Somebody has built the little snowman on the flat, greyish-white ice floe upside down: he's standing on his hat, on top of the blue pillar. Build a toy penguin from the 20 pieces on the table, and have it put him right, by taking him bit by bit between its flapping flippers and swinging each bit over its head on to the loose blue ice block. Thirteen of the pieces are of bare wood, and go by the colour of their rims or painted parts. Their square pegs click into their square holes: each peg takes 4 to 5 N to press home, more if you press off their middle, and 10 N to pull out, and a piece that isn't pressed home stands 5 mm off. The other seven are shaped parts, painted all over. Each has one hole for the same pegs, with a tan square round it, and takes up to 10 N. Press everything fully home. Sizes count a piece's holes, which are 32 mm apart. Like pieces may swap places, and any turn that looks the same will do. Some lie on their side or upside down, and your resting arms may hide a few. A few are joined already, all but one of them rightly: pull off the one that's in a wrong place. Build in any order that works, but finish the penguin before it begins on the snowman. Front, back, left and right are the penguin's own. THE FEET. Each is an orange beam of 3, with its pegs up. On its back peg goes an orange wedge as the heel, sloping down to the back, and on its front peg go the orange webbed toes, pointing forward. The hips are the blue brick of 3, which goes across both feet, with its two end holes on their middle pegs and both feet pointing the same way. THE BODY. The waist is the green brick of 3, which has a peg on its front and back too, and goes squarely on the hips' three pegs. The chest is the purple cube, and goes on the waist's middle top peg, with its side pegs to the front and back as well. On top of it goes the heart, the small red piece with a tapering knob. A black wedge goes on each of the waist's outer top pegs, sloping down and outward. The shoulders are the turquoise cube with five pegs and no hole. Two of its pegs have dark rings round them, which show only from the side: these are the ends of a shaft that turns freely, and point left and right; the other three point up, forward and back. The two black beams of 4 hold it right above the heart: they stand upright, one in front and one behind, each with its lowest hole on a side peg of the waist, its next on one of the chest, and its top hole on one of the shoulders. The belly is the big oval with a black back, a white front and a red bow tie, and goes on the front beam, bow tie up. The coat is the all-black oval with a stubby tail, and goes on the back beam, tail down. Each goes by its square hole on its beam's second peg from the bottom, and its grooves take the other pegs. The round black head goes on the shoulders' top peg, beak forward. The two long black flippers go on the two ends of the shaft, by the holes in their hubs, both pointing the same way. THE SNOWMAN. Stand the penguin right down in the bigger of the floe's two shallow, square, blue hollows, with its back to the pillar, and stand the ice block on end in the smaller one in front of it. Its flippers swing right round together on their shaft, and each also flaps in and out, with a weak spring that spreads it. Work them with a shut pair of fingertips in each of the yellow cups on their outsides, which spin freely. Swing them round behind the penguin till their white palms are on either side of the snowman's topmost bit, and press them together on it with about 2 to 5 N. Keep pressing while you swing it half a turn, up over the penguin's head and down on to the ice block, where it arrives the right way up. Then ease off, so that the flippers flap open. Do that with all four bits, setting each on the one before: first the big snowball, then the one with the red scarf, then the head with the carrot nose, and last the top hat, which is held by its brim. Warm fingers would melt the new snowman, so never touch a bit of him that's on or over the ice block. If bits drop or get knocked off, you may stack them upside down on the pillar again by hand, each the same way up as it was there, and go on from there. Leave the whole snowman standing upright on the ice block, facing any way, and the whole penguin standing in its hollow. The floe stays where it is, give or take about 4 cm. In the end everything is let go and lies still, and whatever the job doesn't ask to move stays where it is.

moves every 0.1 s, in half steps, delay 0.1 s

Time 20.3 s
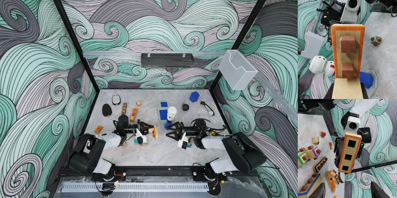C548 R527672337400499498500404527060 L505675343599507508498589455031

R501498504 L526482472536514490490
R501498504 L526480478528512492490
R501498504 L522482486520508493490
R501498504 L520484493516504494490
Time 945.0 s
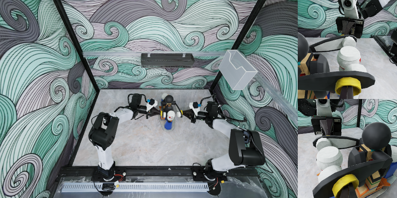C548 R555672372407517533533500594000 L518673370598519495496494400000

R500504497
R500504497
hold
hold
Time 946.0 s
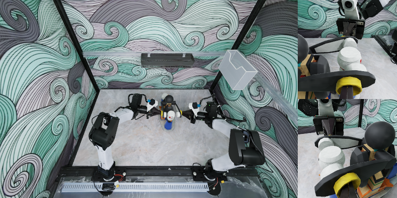C548 R554672371406517531531501595000 L519673370598519495496495400000

R492506499499500498500 L510506496498498504500
R487504498 L512506495
R487504498499498498500 L512504492
R488502495500498500500 L513500491498502501500
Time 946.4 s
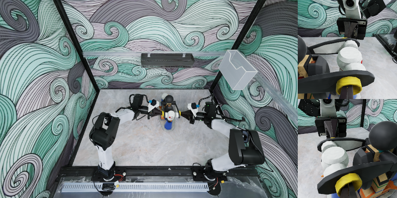C548 R552673371406517529530501596000 L521673370598521496497496400000

R489500494500496500500 L516498488500504500500
R489500494 L516498488
R489500494 L514498488
R489500494 L514498488
R489500494 L514498488
R489500494 L514498488
R489500494 L514498488
R489500494 L514498488
R490500495 L512498490
R490500495 L512498490
R490500495 L512498490
R490500495 L512498490
R490500495 L512498490
R490500495 L512498490
R490500495 L512498490
R490500495 L512498490
R489500494 L512498490
R489478494507496502500 L515474493506504498500
R489454494514496501500 L516450494513504494500
R489440496521496500500 L517432496516504491500
R489426499527496501500 L517416498521504490500
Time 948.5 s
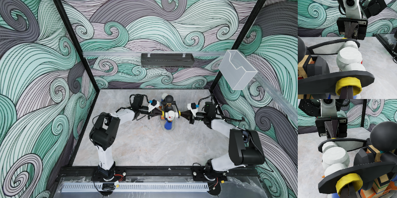C548 R552672370406517529530501596000 L521673370598521496497497400000

R487416506528494502500 L514404504525502489500
R487412509528492502500 L512400508526502488500
R485420516525492502500 L513408515525500489500
R484428522523492502500 L513416521522500489500
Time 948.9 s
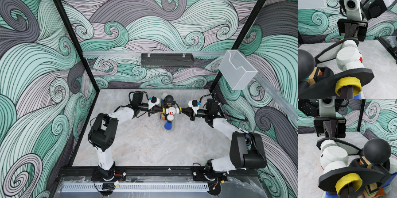C548 R552664373406515532531491595000 L522665373598518498498504400000

R484438522520490501500 L511430522519500491500
R481444521518490503500 L510440523516500491500
R480452517515490503500 L510452523513500494500
R481456514514490504500 L508460522510502494500
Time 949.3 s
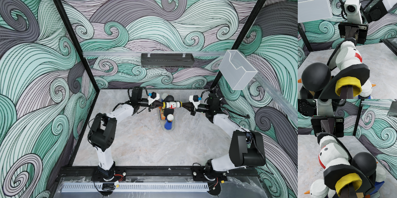C548 R552657378407513534531484594000 L522657377599515502500512401000

R481458511513490502500 L509464519509502495500
R479462510513490502500 L507466515509502495500
R480464501513490502500 L507470505507502496500
R480466496510490502500 L507470499507504496500
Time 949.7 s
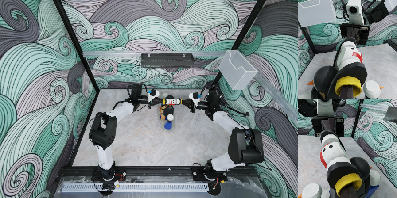C548 R552654382407512534531480593000 L522654381599513504502516401000

R482474492510490502500 L509478495506504498500
R482480492507490502500 L508484493503504497500
R482488492504490502500 L509492492
R482488492504490502500 L509494492
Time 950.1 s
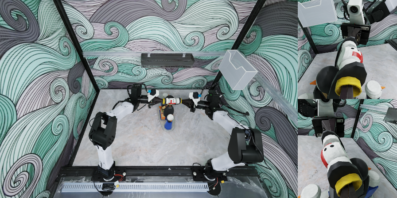C548 R552653382407512534531480593000 L521654382599513505503516401000

R482486492504490502500 L508492491
R484484490505490503500 L508492491
R482484492505490503500 L508492491
R482486492505490503500 L508492491
R482486489505490503500 L509492489
R482486489504490502500 L509492489502506499500
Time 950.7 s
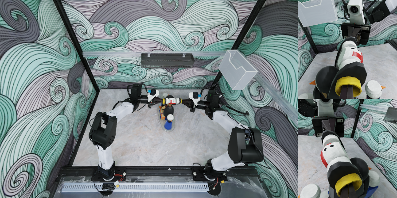C548 R552654383407512534531480593000 L521654382599513505503516401000

R482486489504490502500 L509492489502506499500
R482486489504490502500 L509492489502506499500
R482486489504490502500 L509492489502506499500
R482486489504490502500 L509490489502506499500
R482486489504490502500 L509492489502506499500
R482486489504490502500 L509492489502506499500
R482486489504490502500 L509490489502506499500
R483476499507492502500 L509482498503504497500
R485468507510492502500 L508474503506504495500
R484464519510492502500 L507470515507504496500
R484462524513492502500 L508470522509504495500
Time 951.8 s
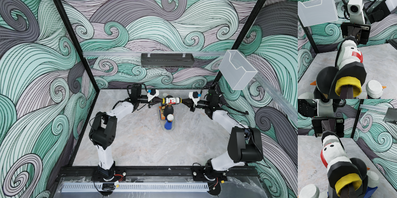C548 R552653384406512533531479593000 L521654383599513506504516401000

R485460532513492502500 L506468532509502495500
R483460536513492502500 L506470534509502495500
R481462545514492501500 L505472543510502494500
R481466548514492501500 L504474547510502494500
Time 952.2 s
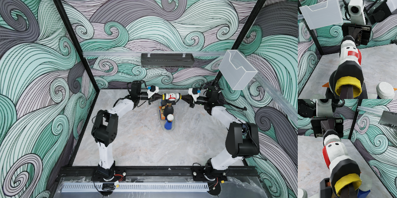C548 R552650391406511534531476592000 L521651390599511508506520402000

R481470551513492502500 L503480550509502495500
R481476551513492502500 L503486550509502495500
R479482550511492501500 L502492548507502496500
R479488550510492502500 L502498548507500496500
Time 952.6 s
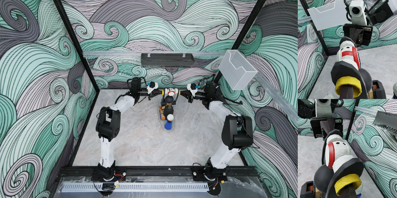C548 R551650401406510533530475592000 L521651399599509511508523403000

R478494548510492502500 L501504547506502498500
R478500548510492502500 L502510546506502498500
R480506547507492502500 L501518544
R478512545507492502500 L501522541503502497500
